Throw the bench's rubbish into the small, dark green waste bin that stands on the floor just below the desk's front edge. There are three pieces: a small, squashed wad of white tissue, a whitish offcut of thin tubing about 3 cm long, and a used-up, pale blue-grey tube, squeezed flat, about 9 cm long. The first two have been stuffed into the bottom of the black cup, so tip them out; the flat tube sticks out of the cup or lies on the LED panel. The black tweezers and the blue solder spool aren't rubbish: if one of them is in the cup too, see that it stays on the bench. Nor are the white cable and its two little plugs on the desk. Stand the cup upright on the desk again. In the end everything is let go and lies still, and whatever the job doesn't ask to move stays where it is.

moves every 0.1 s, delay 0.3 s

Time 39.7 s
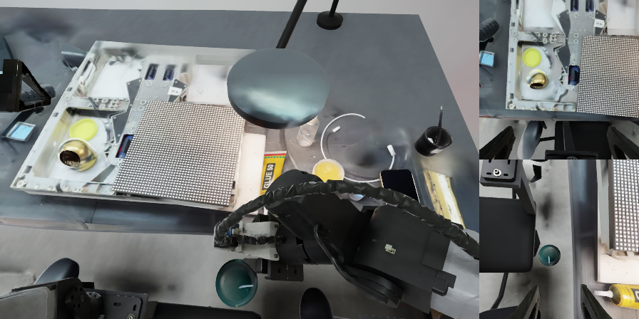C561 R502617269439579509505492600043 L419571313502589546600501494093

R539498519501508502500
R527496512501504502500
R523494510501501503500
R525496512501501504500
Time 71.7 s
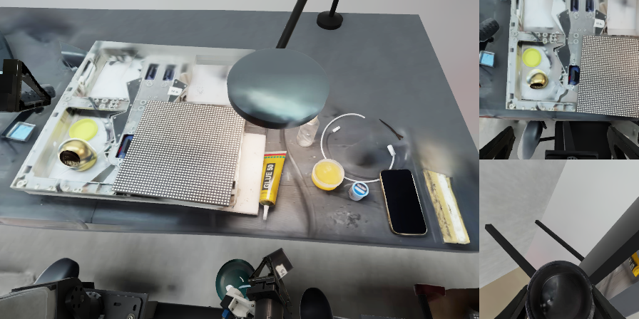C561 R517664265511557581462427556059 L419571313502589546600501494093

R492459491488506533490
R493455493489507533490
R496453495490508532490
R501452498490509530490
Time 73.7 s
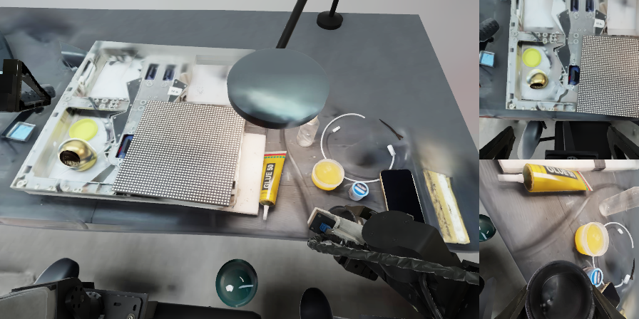C561 R546624283477574563544450575059 L419571313502589546600501494093

R496475535510489514490
R505472544511492515490
R497467539513491513490
R497462541516490514490
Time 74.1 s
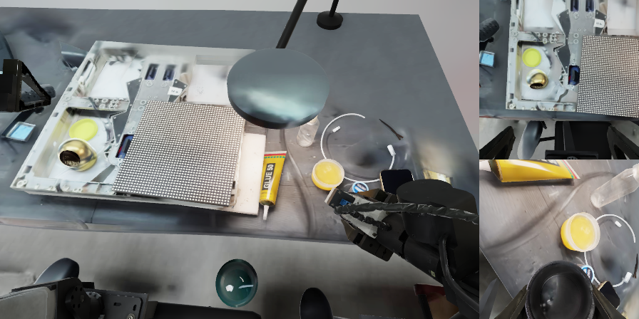C561 R554626290474576560550458576059 L419571313502589546600501494093

R503460543517491514490
R515462547516494515490
R507464541517492512490
R508464538517491512490
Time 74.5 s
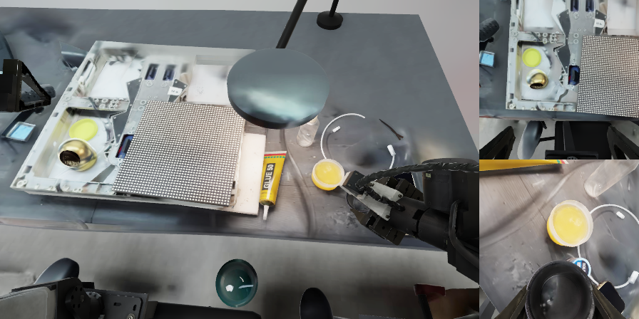C561 R560627297469577556554466576059 L419571313502589546600501494093

R513465537516492512490
R523466541515495514490
R515468535516494511490
R515470531515493511490
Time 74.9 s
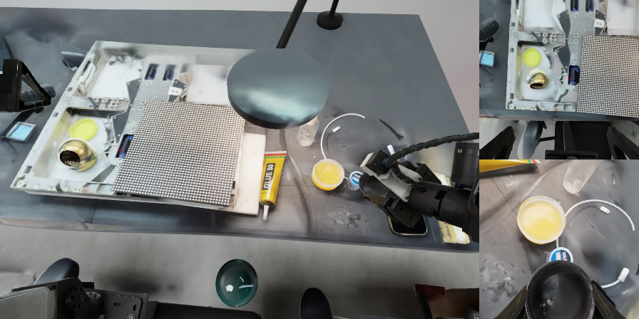C561 R568626304464574557560472575059 L419571313502589546600501494093

R519471531515494511490
R529471535513496513490
R521473529513496510490
R520473527513495510490
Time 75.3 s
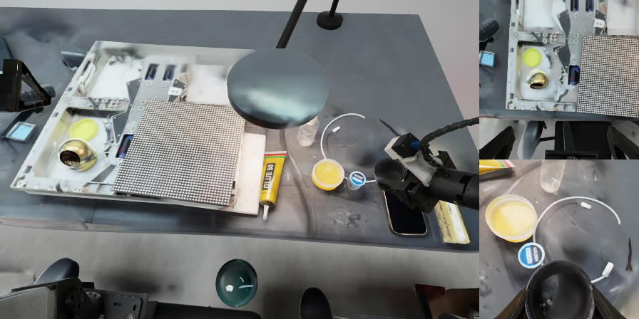C561 R577624310458570558565479573059 L419571313502589546600501494093

R523475526512496511490
R531476530511497512490
R524477525512497509490
R522477524512496510490
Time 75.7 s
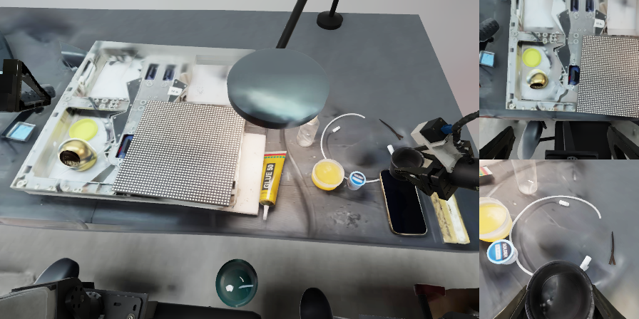C561 R587623316453565559570486570059 L419571313502589546600501494093

R525477524511497511490
R533478529510498512490
R527479523511498509490
R523485521510498509490
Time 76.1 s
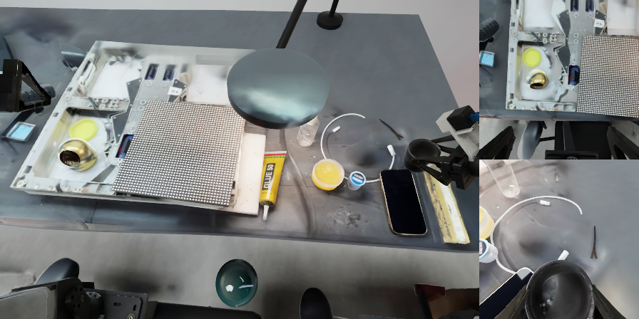C561 R597623322449561560573494568059 L419571313502589546600501494093

R522492522510498510490
R528497526510499511490
R522508523510499508490
R511515519511498505490
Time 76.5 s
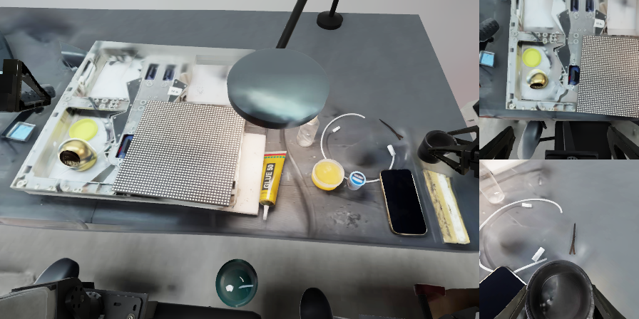C561 R606623326446558561576501566059 L419571313502589546600501494093

R502510516513497502490
R501503515514496500490
R501507511511497499490
R501506508509498499490
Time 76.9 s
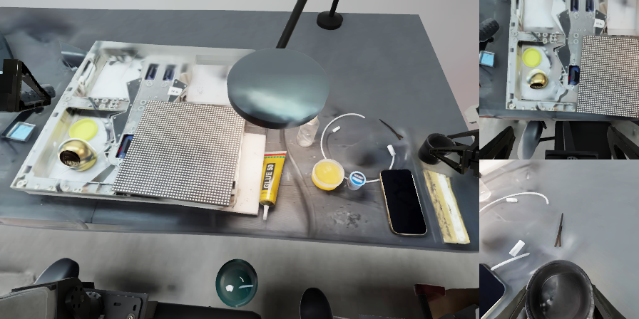C561 R612631331443554562577508564059 L419571313502589546600501494093

R500506506507498499490
R501505505506498499490
R501505504505499499490
R501505504505499499521
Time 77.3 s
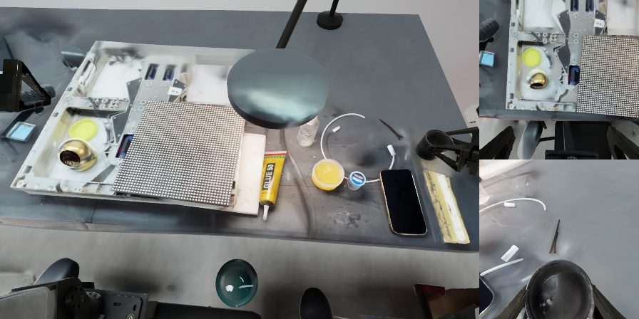C561 R613631332442550564576505565059 L419571313502589546600501494093

R501505504504499498521
R501504503504499499515
R501495505505499498500
R502490506506499498500
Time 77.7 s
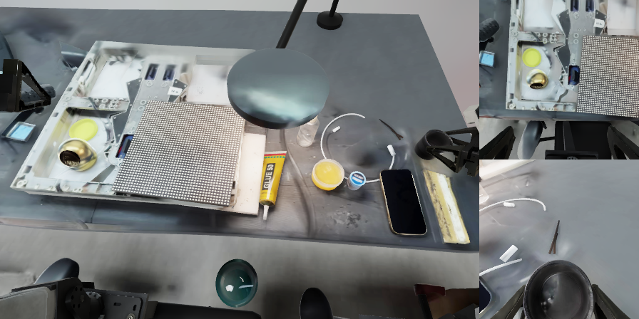C561 R612634332441550564576506565079 L419571313502589546600501494093

R501490504504499499500
R502481500503499500500
R503472496
R508457491
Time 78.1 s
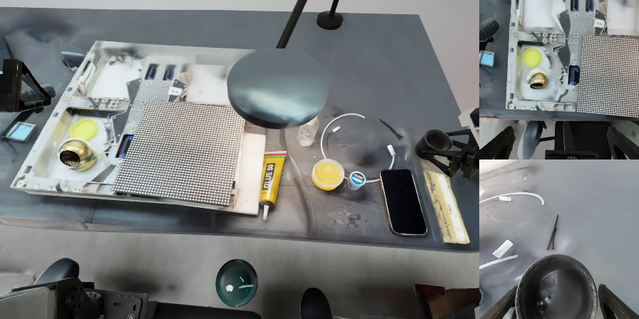C561 R613635333442550565576503565079 L419571313502589546600501494093

R512443489504499500500
R518434484504500500500
R517434479
R515437473
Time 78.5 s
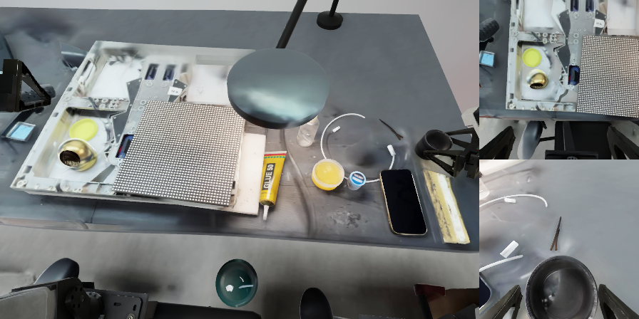C561 R614629331442550564575502566079 L419571313502589546600501494093

R512439470499499504500
R504455476499498504500
R496470483499498505500
R490483490499498505500
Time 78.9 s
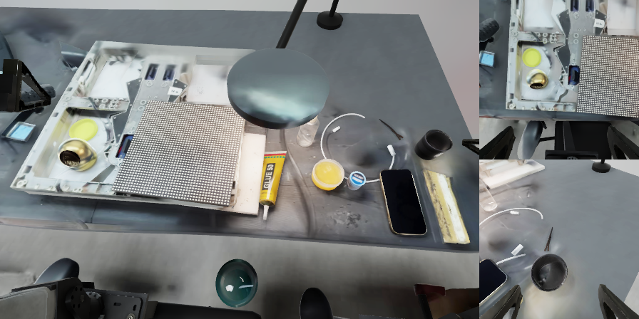C561 R623612326444549567576497565079 L419571313502589546600501494093

R491487494499499504500
R494486497
R496486498
R497487499
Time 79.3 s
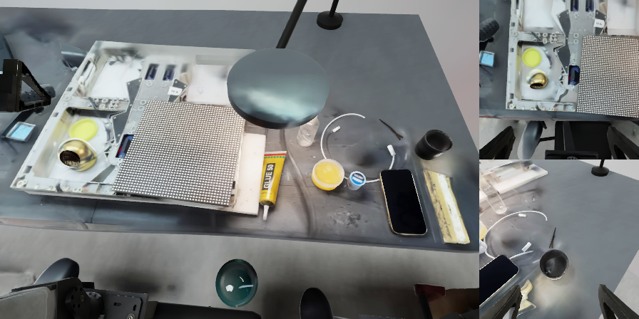C561 R624608323442549565575500566079 L419571313502589546600501494093

R499489500
R499493500
R500497501
hold
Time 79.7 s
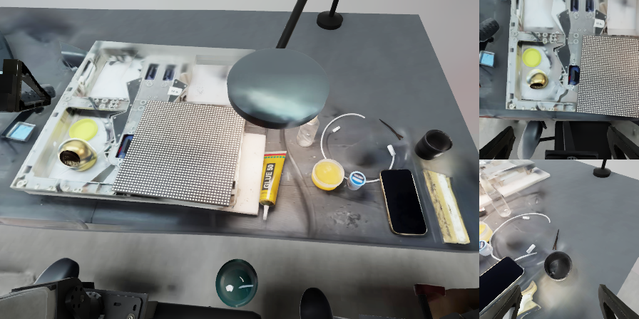C561 R623605322441548565575502566079 L419571313502589546600501494093

hold
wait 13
R488504496498497497480
R475508492495495494480
R462511487492493491490
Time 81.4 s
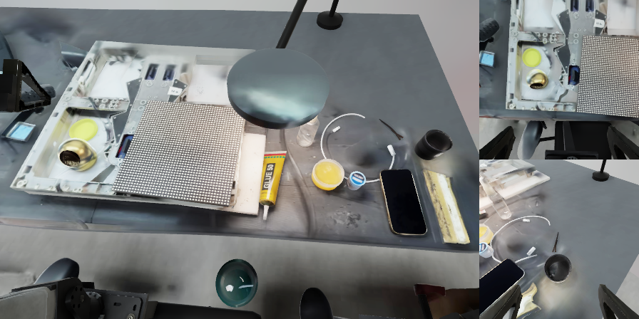C561 R623604322442548566575501566079 L419571313502589546600501494093

R456513483490492488500
R462513483490493487500
R465516483489493486500
R466520482488494486500
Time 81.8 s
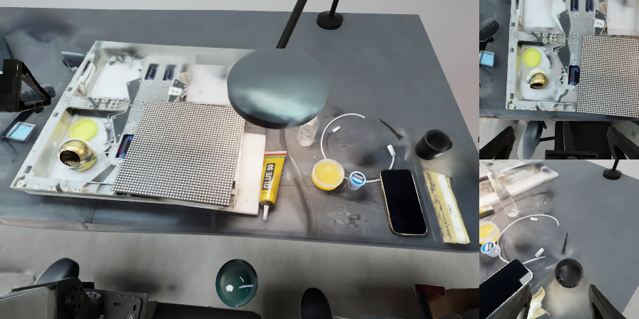C561 R614605321439552560571500571060 L419571313502589546600501494093

R467521482488494487500
R466520482488494487500
R467519482488494486500
R468519482488495486500
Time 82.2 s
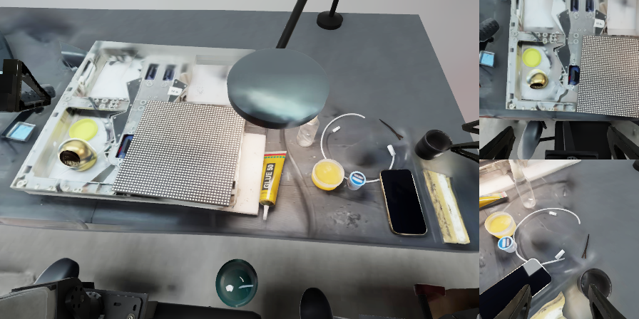C561 R598607317441564548562497579060 L419571313502589546600501494093

R468519481488495486500
R469520481488496486500
R472520482489496486500
R474522484489497487500
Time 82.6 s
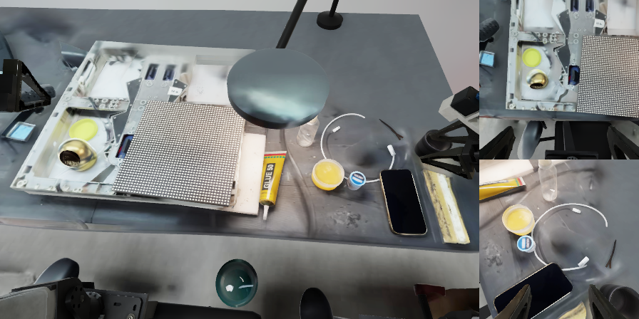C561 R584610313444575537553498585060 L419571313502589546600501494093

R480522486491498487500
R484522488491499488500
R490519490493500489500
R497519494495501491500
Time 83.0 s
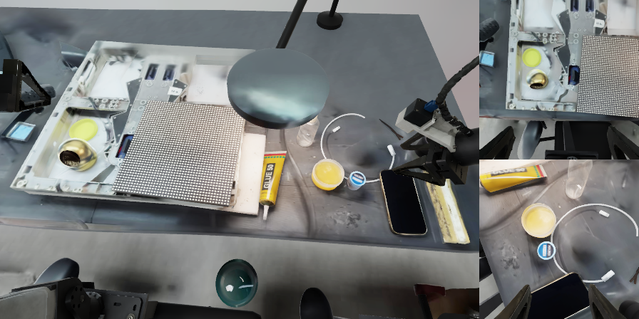C561 R572613309450583525545500589060 L419571313502589546600501494093

R501521495496502493500
R504521496497502494500
R504520497497501495500
R503519498497500495500
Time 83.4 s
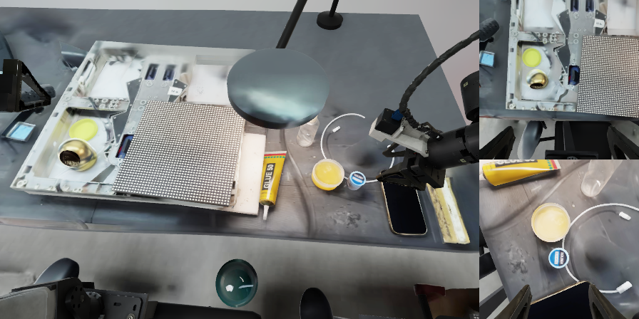C561 R567616307454587520543502590060 L419571313502589546600501494093

R503520497497500496500
R502523496496500496500
R503522495496501496500
R504518496496501496500
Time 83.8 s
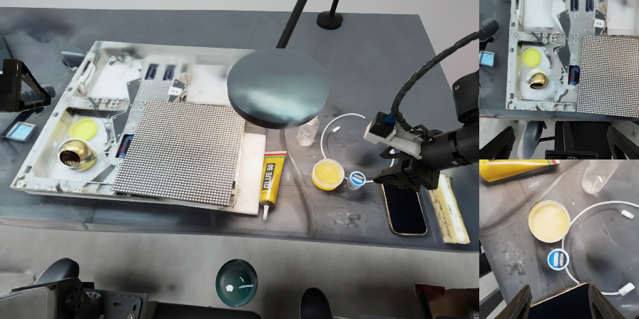C561 R567619307456587520543500590060 L419571313502589546600501494093

R505515496497501496500
R505514496497501497500
R505514495496501497500
R505514494496500497500
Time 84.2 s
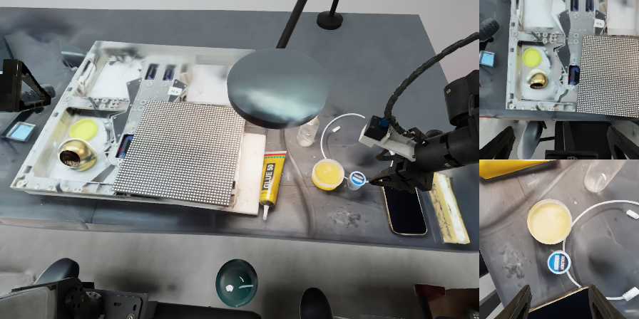C561 R566621307457588520543501590060 L419571313502589546600501494093

R504512495496500497500
R503507497
R502502499
hold
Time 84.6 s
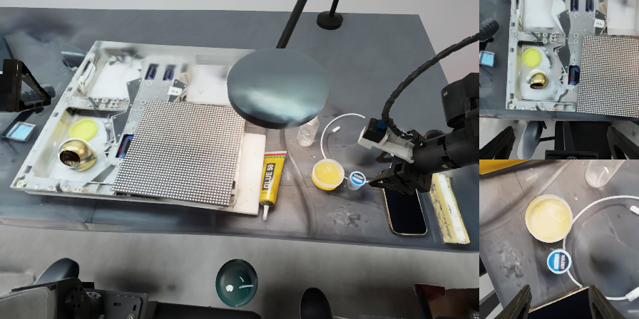C561 R567624307458589518543502590060 L419571313502589546600501494093

hold
hold
hold
R497506501
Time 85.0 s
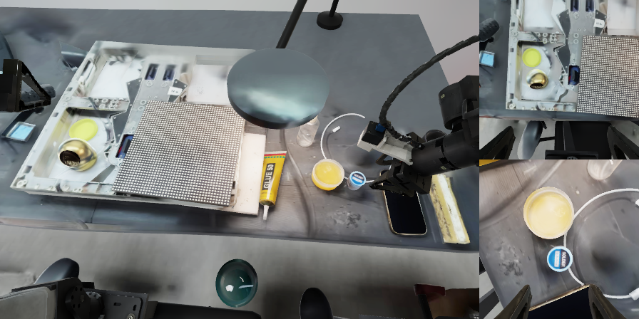C561 R568624306460590517543502590060 L419571313502589546600501494093

R494512503
R490521504
R488526507
R490524509
R492520511503502500500
R494514512503503500500
R495511511503502500500
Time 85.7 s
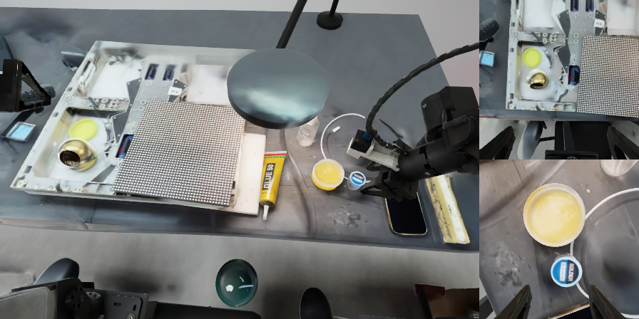C561 R564631306459590514541504591060 L419571313502589546600501494093

R497506509502502500500
R499503506
R500500504501502501464
R500500502501501501464
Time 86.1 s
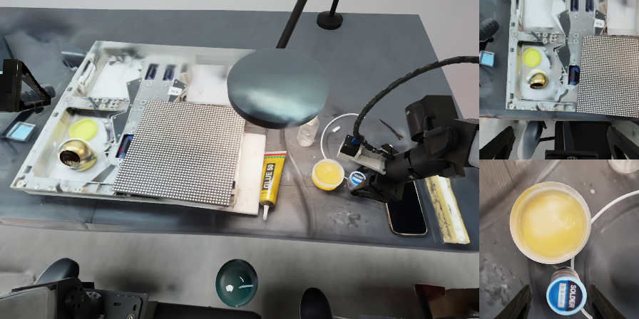C561 R562637308459590515542503591060 L419571313502589546600501494093

R500500501500501501481
R500500500500501501489
R500500500500501501489
R500500500500501500489
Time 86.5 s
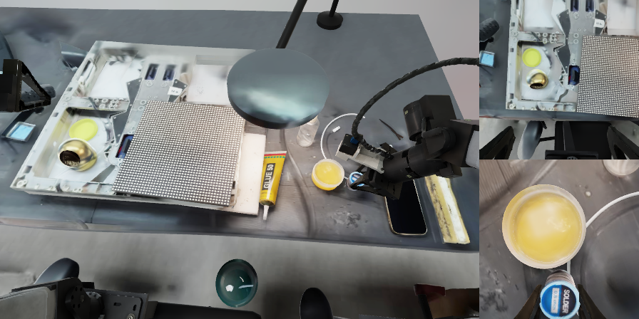C561 R562637309460590517542502591036 L419571313502589546600501494093

R499497500
R500493499
R500490495
R500487491
R499488487
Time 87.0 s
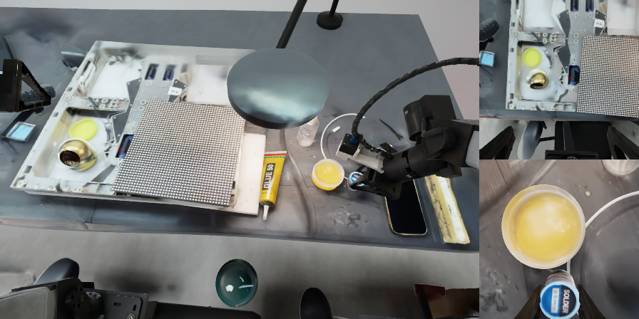C561 R562637309460590517543502590036 L419571313502589546600501494093

R499488484
R500493488
R500497491
R500500497
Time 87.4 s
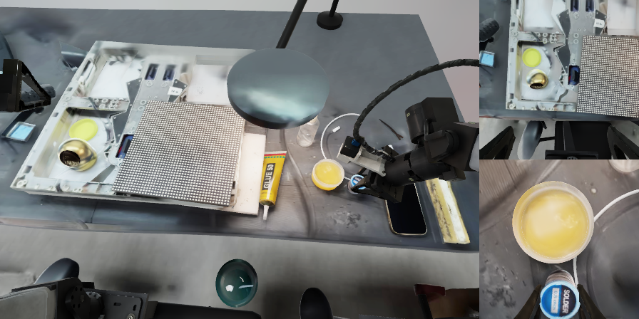C561 R562636305460590516543503590036 L419571313502589546600501494093

R500501500
hold
hold
R500499501501500500523
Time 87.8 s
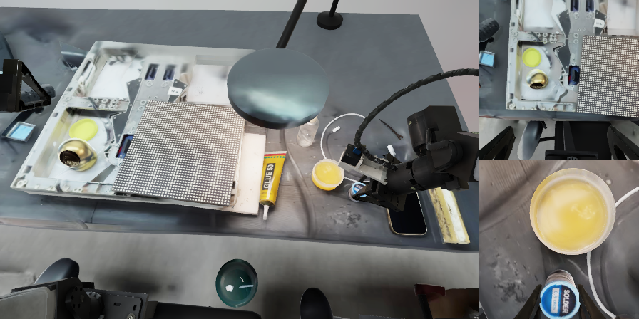C561 R562637302459590516543504590036 L419571313502589546600501494093

R500499501501500500523
R500499501501500500516
R500498502
R500498502
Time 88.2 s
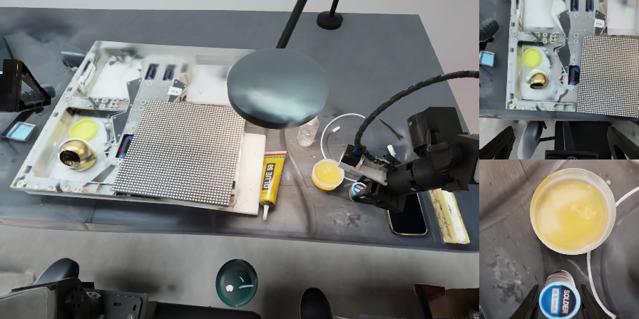C561 R562637302459590516543503590057 L419571313502589546600501494093

R500498501
R502490500
R505482498
R509470497
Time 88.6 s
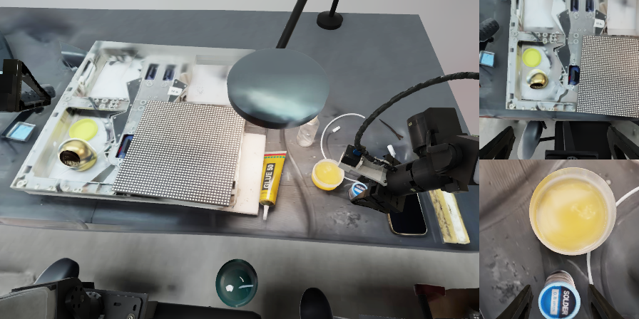C561 R562637302460590517543503590057 L419571313502589546600501494093

R511460498
R513451497
R513448492
R513446488
R512444485498497501500
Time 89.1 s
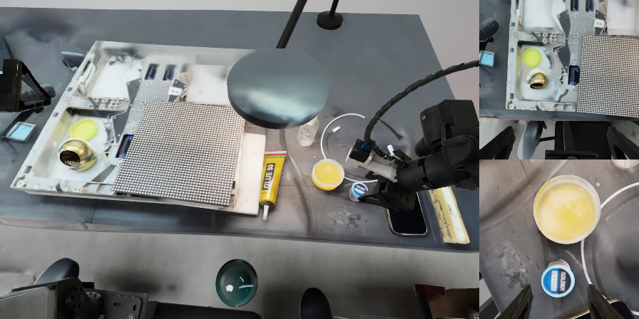C561 R565628303460590519545501589057 L419571313502589546600501494093

R506460486498497502500
R501477487497497502500
R497491487497497502500
R497494492498497502500
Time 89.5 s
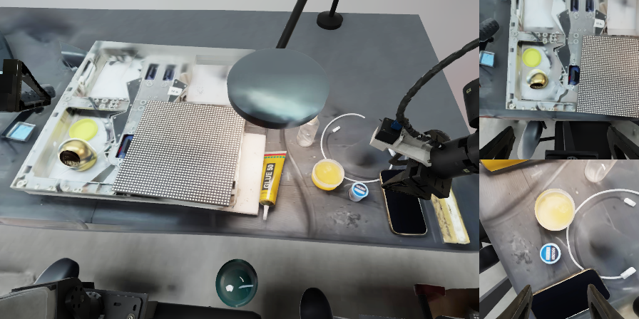C561 R570613302462590521545498589057 L419571313502589546600501494093

R497493497500498502500
R497493499
R498493500
R499494501
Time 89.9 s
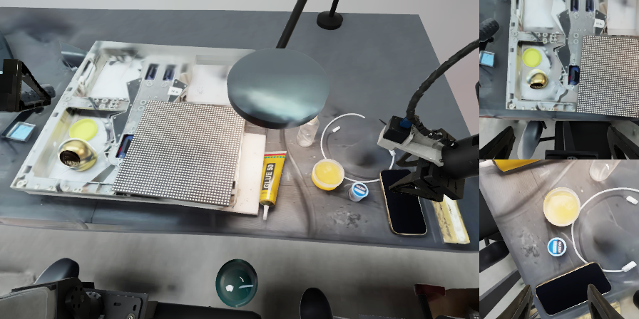C561 R570612299461590517544502590057 L419571313502589546600501494093

R500496501
R500498501
hold
hold
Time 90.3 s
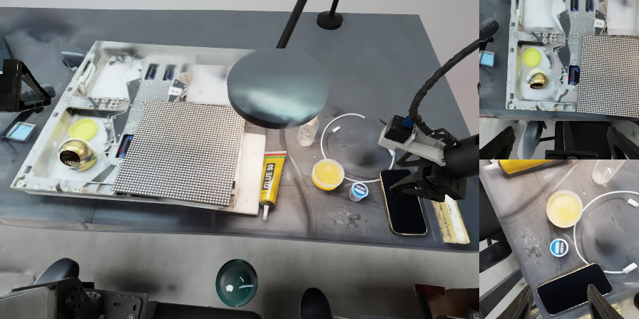C561 R570611299459590517543502590057 L419571313502589546600501494093

hold
hold
hold
hold
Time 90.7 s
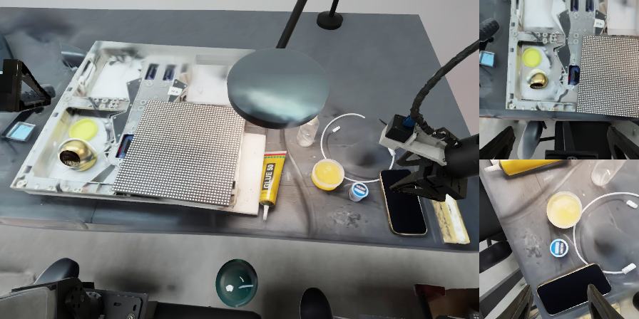C561 R569610299459590517543502590057 L419571313502589546600501494093

hold
hold
hold
hold
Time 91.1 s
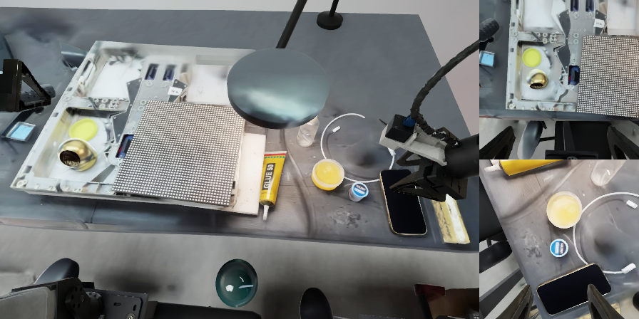C561 R569610299459590517543502590057 L419571313502589546600501494093

hold
hold
hold
hold
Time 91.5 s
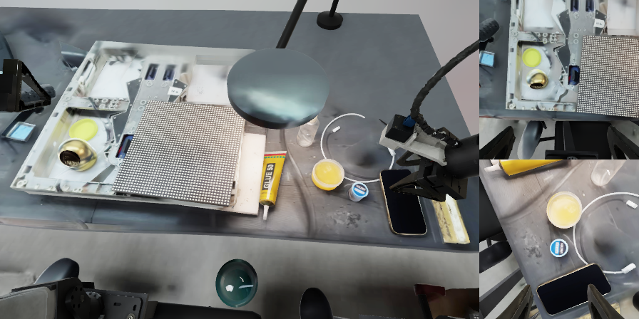C561 R569610299459590517543502590057 L419571313502589546600501494093

done
